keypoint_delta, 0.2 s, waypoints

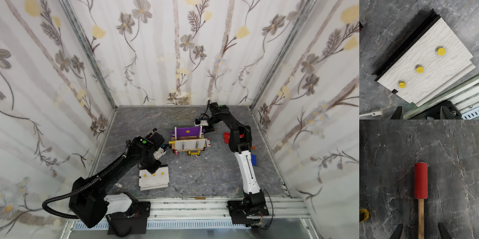R 172 874 619, -51 86 -7, -15 -1 99, 35. L -138 760 293, 1 100 0, 80 -1 -61, 39. Camera 893, 1 77 64, 100 -1 0

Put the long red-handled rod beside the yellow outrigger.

R500500500499500504500500495 L500500500504500497496500503
